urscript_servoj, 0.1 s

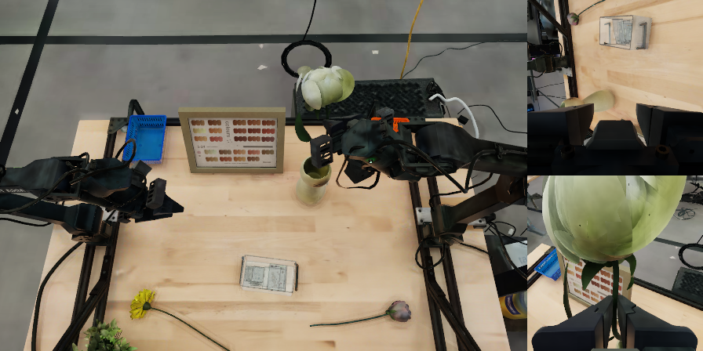R joints -1 81 96 -58 44 -136, 126 -125 400, 70 51 -49, 50 -85 -16, 3. L joints 1 47 51 -45 1 -89, -12 203 255, -4 -75 -66, 2 66 -75, 45. Camera -275 -10 1047, 40 2 -91, 1 -100 -1
servoj([-0.0125, 1.4078, 1.6816, -1.0168, 0.7595, -2.3708]) # right
rq_move(247) # right
servoj([0.0221, 0.8148, 0.8853, -0.7921, 0.0217, -1.5486]) # left
rq_move(111) # left

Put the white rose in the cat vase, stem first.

servoj([-0.0110, 1.3827, 1.5967, -0.9604, 0.7630, -2.3712]) # right
rq_move(255) # right
rq_move(110) # left
